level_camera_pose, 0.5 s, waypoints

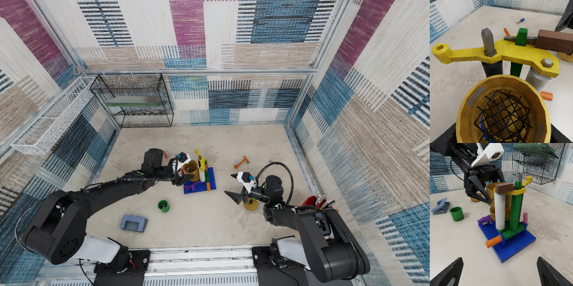R 61 666 303, -90 14 40, 41 2 91, 81. L -124 671 375, 78 51 37, 42 2 -91, 70. Camera 794, -1 78 62, 100 1 0
R515667326410514540541502591081 L469668344578551537542502409070

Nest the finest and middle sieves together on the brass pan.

R515667326409514540541502591082 L469669343577552538543502410029
